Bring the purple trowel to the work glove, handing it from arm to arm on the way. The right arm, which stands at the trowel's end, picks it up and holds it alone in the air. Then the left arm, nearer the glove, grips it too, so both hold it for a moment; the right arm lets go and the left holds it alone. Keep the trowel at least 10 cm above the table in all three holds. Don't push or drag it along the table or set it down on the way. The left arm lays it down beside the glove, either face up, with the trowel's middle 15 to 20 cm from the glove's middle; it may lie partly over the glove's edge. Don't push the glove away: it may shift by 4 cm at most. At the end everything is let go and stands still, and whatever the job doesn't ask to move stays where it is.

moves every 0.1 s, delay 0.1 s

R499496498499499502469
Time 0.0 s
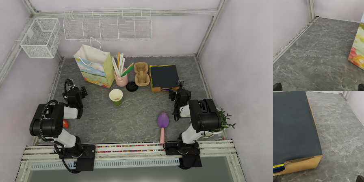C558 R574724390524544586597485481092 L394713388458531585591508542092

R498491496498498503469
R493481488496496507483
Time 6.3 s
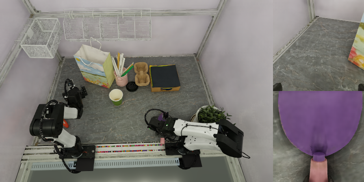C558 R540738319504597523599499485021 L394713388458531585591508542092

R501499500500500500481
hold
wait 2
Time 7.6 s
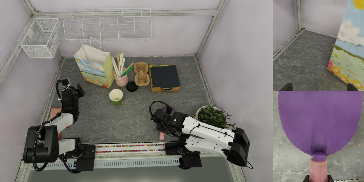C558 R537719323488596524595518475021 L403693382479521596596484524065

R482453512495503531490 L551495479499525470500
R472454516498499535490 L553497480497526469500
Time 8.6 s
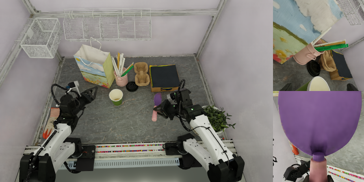C558 R521698341424559527550580466021 L440687368552516584560424478065

R457453539523490535490 L555484474493530475500
R459449538526490532490 L556484473492530476500
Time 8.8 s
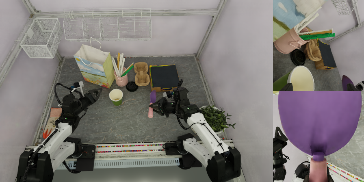C558 R516697347416546528538588470021 L449687365565514575547416474065

R459449535527490530490 L556482471492530477500
R457451531528489527490 L557482468491530479500
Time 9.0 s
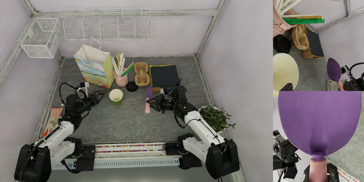C558 R511695353411534529528593477021 L458687362577511563534409474065

R457451528530489526490 L556482467490530480500
R457451523531490523490 L552483467491527483500
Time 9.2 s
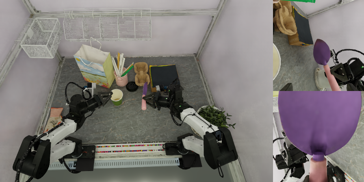C558 R505694358407524528520597484021 L467687357586508550522405478065

R458452518531491521490 L547482470493524485500
R465454510528492518490 L535478477497517488500
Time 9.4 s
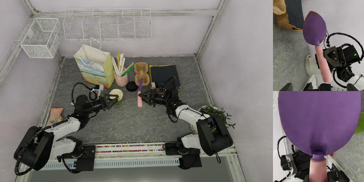C558 R498693361404515525514599492021 L476689352593507537514402484065

R473455507525495516490 L524476485500512490500
R483455506521497513490 L513475493503506492500
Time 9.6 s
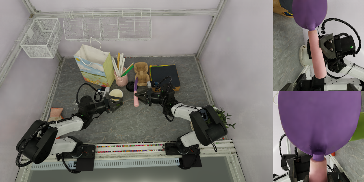C558 R494693362403510523510600498021 L480688349595504531509401486065

R489457505518498511490 L507479498504503494500
R492462504515499509490 L503483499504502495500
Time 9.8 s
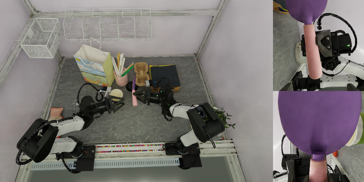C558 R493690362403506522507600502021 L481687348596502529507401486065

R493467503513499508490 L502485500504501496500
R493471502511499507490 L502487500504501496500
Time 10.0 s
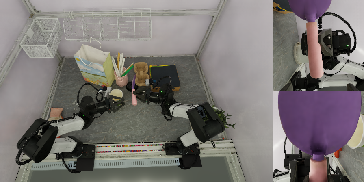C558 R493689362403504522505600505021 L481686348596502529506401486065

R493472502510499506490 L502488500504501497500
R495476502509499505490 L502489500503501497500
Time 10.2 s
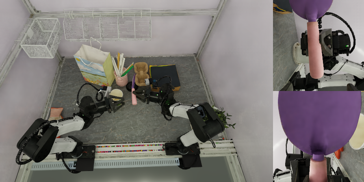C558 R492687362402502522504600507021 L481685348596500529505401485065

R497482502507500504490 L502492500502501498500
R499490501505500503490 L501495500
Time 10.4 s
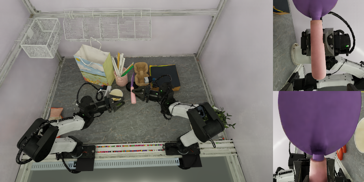C558 R492683363402499521501599511021 L482683348596498528503401483065

R500495500
hold
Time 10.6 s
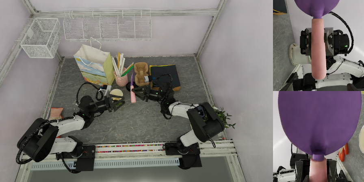C558 R491682363402497521500599513021 L482683348596497528502402483065

hold
hold
